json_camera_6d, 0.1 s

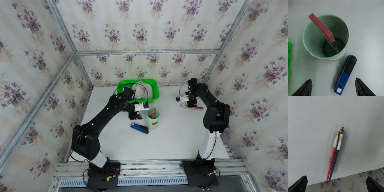R 378 50 974, 15 43 89, -2 -90 44, 88. L -23 123 803, 58 43 69, 7 82 -57, 64. Camera 888, 1 -64 -77
{"right": {"position": [0.378, 0.050, 0.974], "rotation": [-0.989, 0.079, 0.127, -0.016, -0.900, 0.436], "gripper": 0.088}, "left": {"position": [-0.023, 0.123, 0.803], "rotation": [0.809, -0.381, -0.448, 0.070, 0.819, -0.570], "gripper": 0.064}}

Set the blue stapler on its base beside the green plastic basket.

{"right": {"position": [0.377, 0.050, 0.974], "rotation": [-0.989, 0.080, 0.127, -0.017, -0.900, 0.436], "gripper": 0.088}, "left": {"position": [-0.035, 0.156, 0.815], "rotation": [0.816, -0.191, -0.545, -0.211, 0.779, -0.590], "gripper": 0.065}}
